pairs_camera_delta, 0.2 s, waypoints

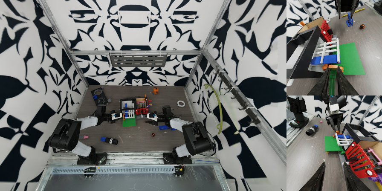R 25 188 843, -93 11 34, 5 -90 43, 43. L -178 177 884, 84 8 54, 9 95 -29, 19. Camera 891, 1 -63 -77

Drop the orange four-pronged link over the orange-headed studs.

R: position x=+0 y=+0 z=+0 grip=-1 | L: position x=-1 y=+1 z=+3 rotation rx=-0.1 ry=-0.4 rz=+0.3 grip=-19
